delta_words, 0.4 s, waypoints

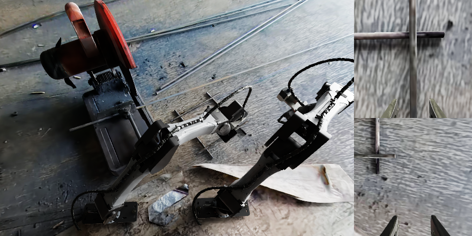R 439 714 429, -26 90 34, 82 2 57, 39. L 223 810 411, 37 90 24, 55 0 -84, 37. Camera 842, 0 86 52, 100 0 0

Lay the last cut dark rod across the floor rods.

R right 0 tipaway 0 close 1 L left 46 up 76 near 31 tipnear 1 tipleft 1 open 1
